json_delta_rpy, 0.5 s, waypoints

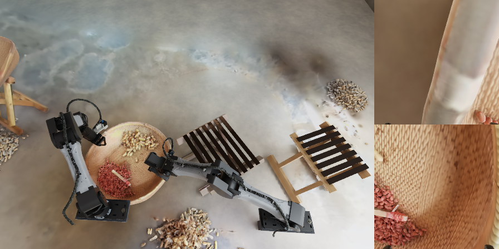R 219 195 159, 17 35 -92, -35 -85 -39, 71. L 404 584 89, 5 -16 -99, -43 -89 12, 75. Camera -98 31 1202, 51 2 -86, 5 -100 1

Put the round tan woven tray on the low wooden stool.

{"right": {"position": {"x": -9.1, "y": -26.4, "z": -10.5}, "rotation": {"roll": -6.8, "pitch": 2.0, "yaw": -0.5}, "grip": 0.75}, "left": {"position": {"x": 0.0, "y": 0.0, "z": 0.1}}}
